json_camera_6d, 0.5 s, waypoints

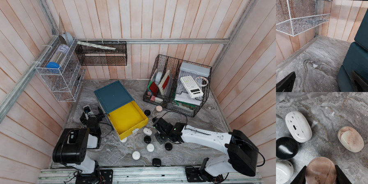R 140 276 851, -17 34 93, 86 -42 31, 48. L -311 126 899, -40 -61 69, 91 -36 20, 97. Camera 888, 0 -63 -78
{"right": {"position": [0.140, 0.276, 0.851], "rotation": [-0.490, -0.845, 0.217, 0.855, -0.417, 0.308], "gripper": 0.048}, "left": {"position": [-0.311, 0.126, 0.899], "rotation": [-0.127, -0.707, -0.696, 0.909, -0.364, 0.204], "gripper": 0.097}}

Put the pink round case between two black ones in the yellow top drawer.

{"right": {"position": [0.108, 0.163, 0.709], "rotation": [-0.460, -0.869, 0.183, 0.866, -0.393, 0.309], "gripper": 0.043}, "left": {"position": [-0.311, 0.126, 0.899], "rotation": [-0.126, -0.707, -0.696, 0.909, -0.364, 0.205], "gripper": 0.097}}
